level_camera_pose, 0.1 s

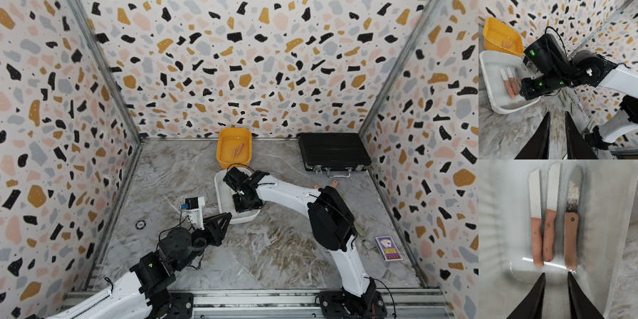R 35 822 457, -4 97 26, 97 -2 22, 32. L -34 646 323, 66 16 74, 59 -72 -37, 22. Camera 871, 1 76 65, 100 -1 0
R509705364496597526597498522032 L491662331566516574559428463022

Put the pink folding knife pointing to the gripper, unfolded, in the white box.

R512691364496596527597498524035 L499662340563526573565431468022
